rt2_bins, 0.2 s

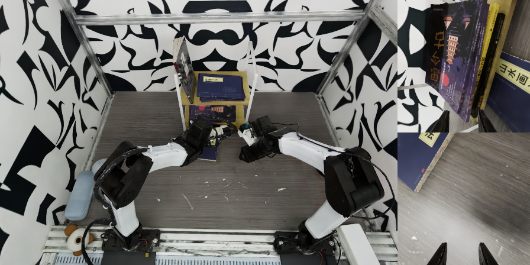R 317 -122 64, 21 36 -91, 47 -85 -23, 32. L 426 45 126, 86 -18 -48, -51 -17 -84, 29. Camera -122 45 873, 57 3 -82, 2 -100 -2

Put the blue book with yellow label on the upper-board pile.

0 128 140 127 129 124 111 167 124 135 123 107 145 136 171
